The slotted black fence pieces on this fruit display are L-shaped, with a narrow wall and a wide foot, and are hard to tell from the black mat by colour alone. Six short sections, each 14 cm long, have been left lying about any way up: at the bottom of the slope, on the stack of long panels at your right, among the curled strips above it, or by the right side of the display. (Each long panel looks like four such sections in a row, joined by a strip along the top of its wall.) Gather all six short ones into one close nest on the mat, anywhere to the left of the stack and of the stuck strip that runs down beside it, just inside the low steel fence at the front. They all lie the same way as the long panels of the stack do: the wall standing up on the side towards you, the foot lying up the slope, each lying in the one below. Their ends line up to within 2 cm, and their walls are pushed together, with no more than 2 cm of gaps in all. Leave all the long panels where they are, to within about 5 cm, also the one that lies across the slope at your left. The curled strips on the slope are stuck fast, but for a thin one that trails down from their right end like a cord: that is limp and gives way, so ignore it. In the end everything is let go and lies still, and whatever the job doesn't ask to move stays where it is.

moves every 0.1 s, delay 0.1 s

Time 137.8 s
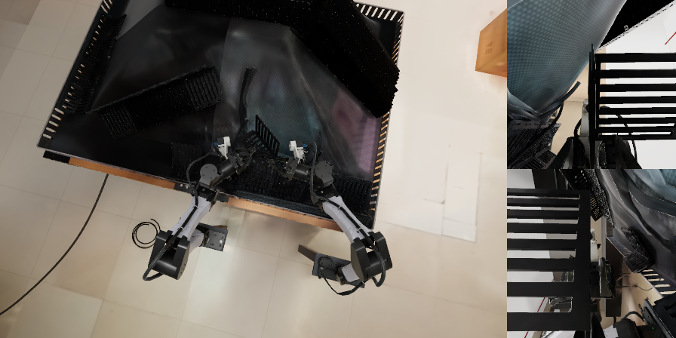C578 R514720304406506534503600492004 L503720313583500556497400505016

L504502501498500499484
L503501501
L503502501
L503501501
L502501501
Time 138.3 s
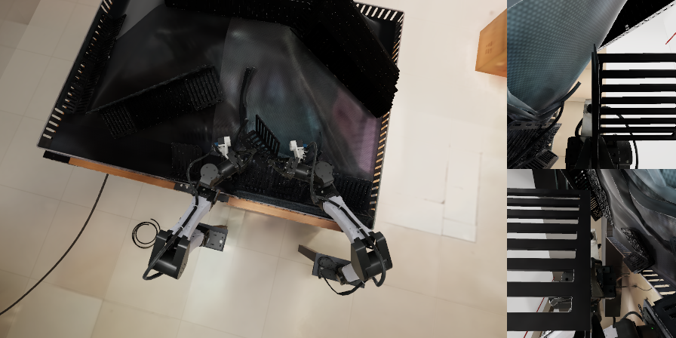C578 R515720304406506534503600492004 L504720313583500556497400505004

hold
hold
hold
R499499500499501500531
R499499500499500500531
R499500499499500500519
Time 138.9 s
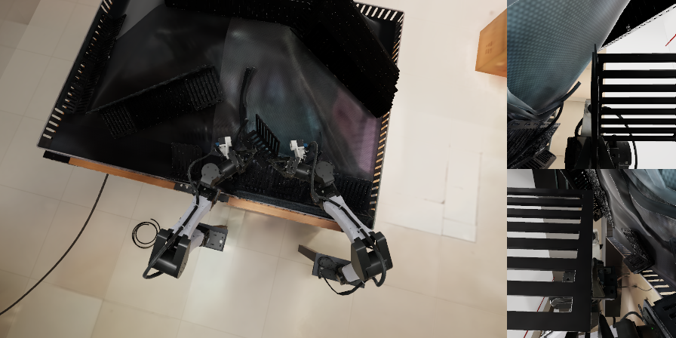C578 R515719304406505534503600493033 L505721314583501556495401509004

R499502499
R499503499 L499499499503500502497
R499503499 L499499499503500502497
R507503497 L499499499503500502497
R515502495 L499499499503500501497
